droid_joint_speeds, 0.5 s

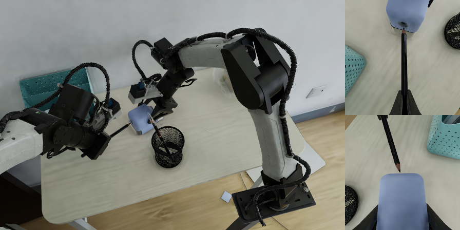R joints 25 123 86 -47 -46 -82, 322 -22 60, -25 68 -69, 94 34 0, 57. L joints -37 80 48 -34 6 14, 239 108 88, 25 -33 -91, -79 -61 0, 6. Camera -122 2 740, 52 -13 -84, -23 -97 0

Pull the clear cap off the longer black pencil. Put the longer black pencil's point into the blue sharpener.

[0.00, 0.00, 0.01, 0.01, -0.01, -0.01, 0.50, -0.01, 0.06, 0.06, 0.00, 0.01, 0.00, 1.00]
